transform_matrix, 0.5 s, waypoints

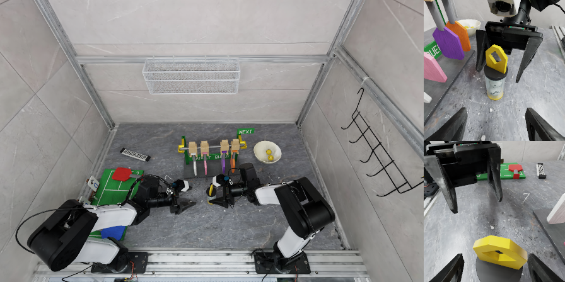R 250 -44 83, 4 93 -36, 100 -5 -3, 75. L 228 46 104, 27 -90 -35, -96 -29 0, 67. Camera -128 -44 890, 64 0 -77, 0 -100 0
right matrix: 0.041 0.999 0.036 0.250 0.358 -0.049 0.932 -0.044 0.933 -0.025 -0.360 0.083; gripper: 0.075
left matrix: 0.103 -0.956 0.275 0.228 -0.336 -0.293 -0.895 0.046 0.936 0.000 -0.351 0.104; gripper: 0.067

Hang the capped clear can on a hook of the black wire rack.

right matrix: 0.019 0.998 0.054 0.253 0.349 -0.058 0.935 -0.041 0.937 0.001 -0.350 0.086; gripper: 0.076
left matrix: 0.103 -0.956 0.275 0.227 -0.336 -0.293 -0.895 0.046 0.936 0.000 -0.351 0.104; gripper: 0.068
